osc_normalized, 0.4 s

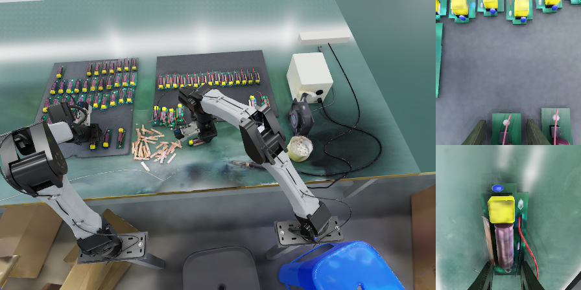R 378 -3 13, 0 -1 -100, 97 23 0, 29. L 432 434 19, 54 0 -84, -1 -100 0, 43. Camera -134 -18 870, 48 -3 -87, -8 -100 -1

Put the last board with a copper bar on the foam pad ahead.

[0.030, -0.053, 0.230, 0.015, 0.006, -0.116, 0.61, -0.063, -0.003, 0.236, -0.009, 0.016, 0.001, -0.08]
